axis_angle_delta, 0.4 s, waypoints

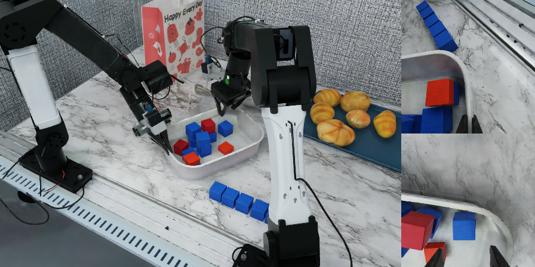R 359 0 91, 9 20 -98, 93 -36 1, 44. L 158 64 64, -25 -74 -63, -83 50 -26, 6. Camera -366 -326 658, 67 38 -64, 49 -87 0

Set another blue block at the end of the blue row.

right position: -0.3 0.0 -6.5; rotation: -0.74 0.62 -0.25 0.7; gripper: 4.4
left rotation: -0.53 0.80 -0.28 0.1; gripper: 0.1
